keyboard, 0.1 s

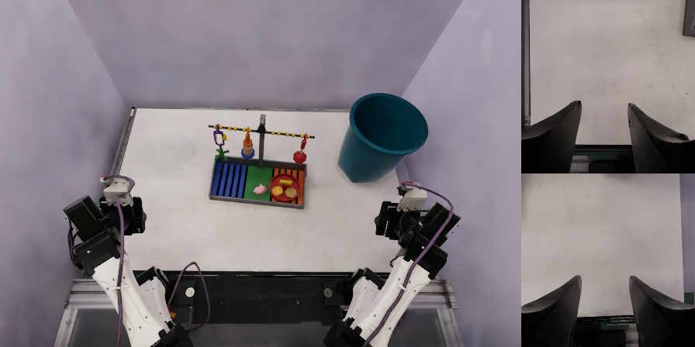R 389 787 295, 3 66 76, 100 0 -4, 48. L -346 784 302, 0 64 76, 100 0 0, 47. Camera 987, 2 87 49, 100 -2 0

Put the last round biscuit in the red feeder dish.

R> x1 L> x1
